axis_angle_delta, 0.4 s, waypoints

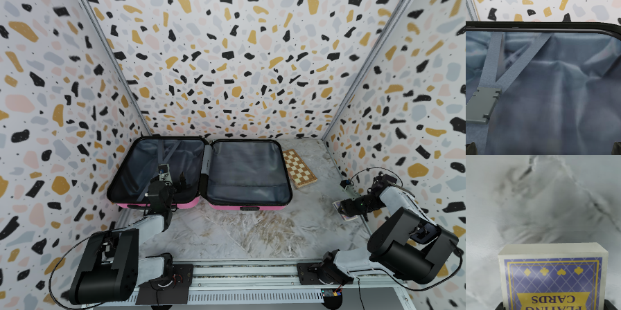R 230 -464 77, 19 6 -98, 21 -98 -1, 60. L 376 337 138, 96 11 -26, 11 -99 -2, 96. Camera -58 62 802, 64 -2 -77, -1 -100 1

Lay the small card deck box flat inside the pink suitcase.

right position: 0.0 -0.1 1.0; rotation: -0.95 -0.32 0.04 0.6; gripper: 4.6
left position: 0.0 0.0 0.0
